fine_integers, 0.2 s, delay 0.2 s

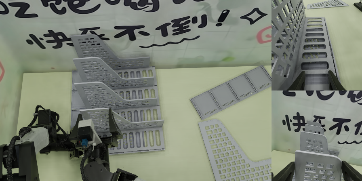R 299 77 252, 100 6 -1, 6 -98 18, 83. L 268 99 25, 2 -90 -43, -100 -1 -1, 40. Camera 56 -22 1050, 36 -2 -93, -5 -100 0
29883,7697,25176,21578,2558,21499,8292,26826,9874,2534,15415,-15256,9778,4024

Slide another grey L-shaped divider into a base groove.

29785,8318,25398,21556,2556,21482,7006,26293,10349,1124,15794,-15736,9115,4029
